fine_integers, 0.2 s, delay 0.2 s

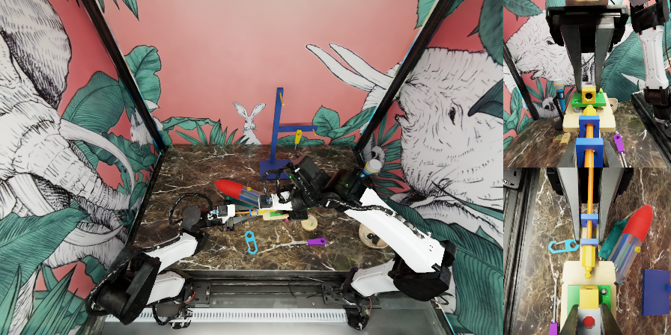R 194 -29 302, 18 51 -84, 96 11 27, 17. L 196 51 265, 5 -98 17, -95 -10 -28, 20. Camera -106 52 886, 62 0 -78, 0 -100 0
19391,-2856,30183,-18219,-21823,-7770,1729,19633,5109,26479,9923,-12605,15514,1976

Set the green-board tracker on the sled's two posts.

19598,-2824,29622,-18267,-21751,-7806,33,19677,5123,26545,9919,-12588,15569,0
